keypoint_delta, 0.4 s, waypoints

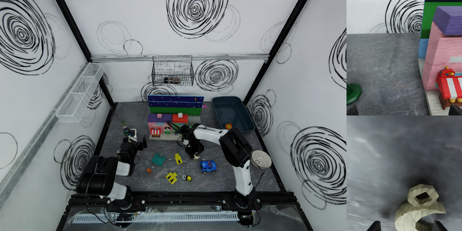R 138 870 385, 11 98 -15, 81 0 58, 52. L -227 780 477, 7 24 97, 100 -1 -7, 89. Camera 890, 0 77 64, 100 0 0

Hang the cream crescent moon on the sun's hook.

R497503500496501499501501507 L500500500
